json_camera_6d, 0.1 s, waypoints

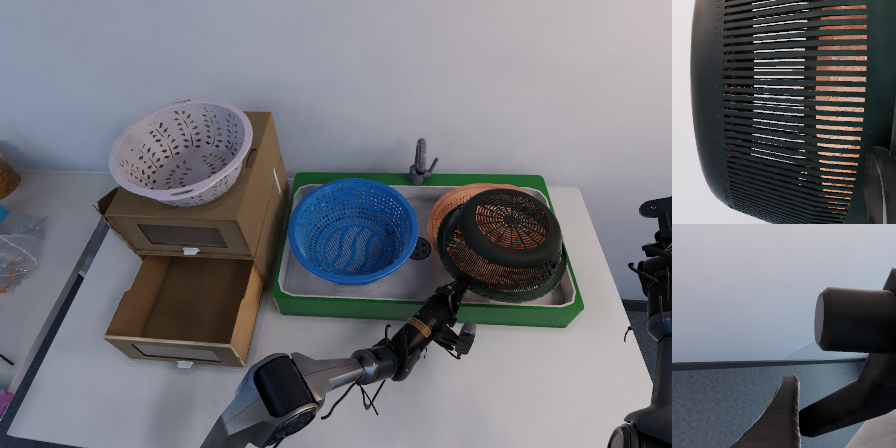R 612 12 655, 77 -24 59, 56 -18 -81, 67. L 260 125 829, 71 -58 40, 5 61 79, 7. Camera 889, -6 -61 -79
{"right": {"position": [0.612, 0.012, 0.655], "rotation": [-0.306, -0.952, 0.007, 0.557, -0.185, -0.810], "gripper": 0.067}, "left": {"position": [0.260, 0.125, 0.829], "rotation": [0.702, 0.544, -0.461, 0.051, 0.607, 0.793], "gripper": 0.007}}

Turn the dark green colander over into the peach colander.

{"right": {"position": [0.612, 0.017, 0.656], "rotation": [-0.302, -0.953, 0.027, 0.553, -0.198, -0.809], "gripper": 0.066}, "left": {"position": [0.259, 0.115, 0.815], "rotation": [0.711, 0.537, -0.454, 0.053, 0.602, 0.797], "gripper": 0.000}}
